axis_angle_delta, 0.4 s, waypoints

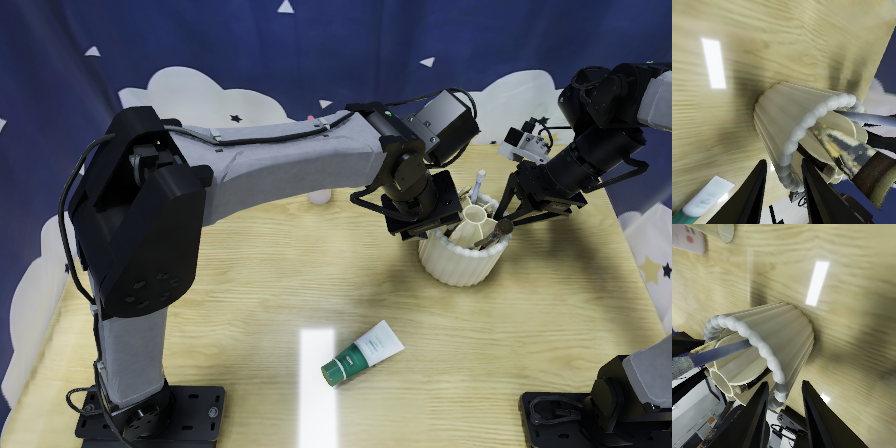R 276 -216 113, -10 45 -89, 20 -87 -46, 37. L 256 -98 114, 9 -44 -89, 12 -88 45, 38. Camera -70 41 636, 53 2 -85, 2 -100 -1

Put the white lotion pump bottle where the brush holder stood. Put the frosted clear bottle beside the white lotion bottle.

right position: 0.1 -1.3 3.3; rotation: 0.45 -0.07 -0.89 1.1; gripper: 4.2
left position: -0.3 1.3 3.3; rotation: -0.42 0.82 0.40 0.8; gripper: 4.2
